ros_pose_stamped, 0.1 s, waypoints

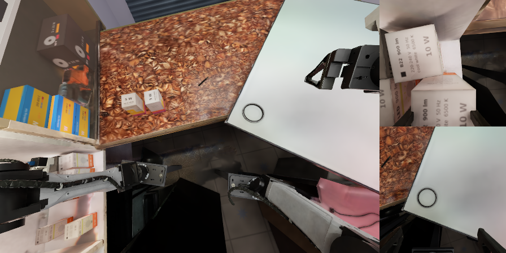R 276 -285 315, 46 -1 -89, -2 -100 0, 93. L -49 510 71, 39 12 -91, 25 -97 -1, 55. Camera 65 -6 567, 28 10 -95, 12 -99 -7
right_pose: {position: {x: 0.2764, y: -0.2849, z: 0.3148}, orientation: {x: 0.971, y: -0.011, z: 0.238, w: 0.002}}
right_gripper: {position: 0.0932}
left_pose: {position: {x: -0.0485, y: 0.5101, z: 0.0708}, orientation: {x: -0.970, y: -0.124, z: -0.206, w: 0.034}}
left_gripper: {position: 0.0551}

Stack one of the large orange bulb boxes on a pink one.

right_pose: {position: {x: 0.2763, y: -0.2847, z: 0.3147}, orientation: {x: 0.971, y: -0.011, z: 0.238, w: 0.002}}
left_pose: {position: {x: -0.0306, y: 0.4482, z: 0.1069}, orientation: {x: -0.971, y: -0.126, z: -0.193, w: 0.063}}
left_gripper: {position: 0.0532}
